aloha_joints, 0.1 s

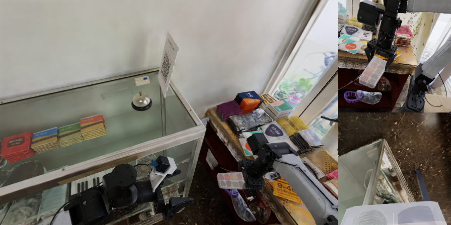R joints 5 75 63 -76 -10 99, 209 -261 142, 2 17 -99, -100 6 -1, 67. L joints -59 50 58 -22 19 -10, 117 15 354, 21 -95 -24, -94 -26 23, 95. Camera -70 59 862, 69 -2 -73, -3 -100 0
[-1.025, 0.874, 1.006, -0.386, 0.328, -0.166, 1.00, 0.091, 1.312, 1.106, -1.326, -0.168, 1.723, 0.71]

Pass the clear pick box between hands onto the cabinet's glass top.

[-1.105, 0.898, 0.904, -0.312, 0.205, -0.120, 1.00, 0.227, 1.350, 1.123, -1.326, -0.173, 1.710, 0.27]
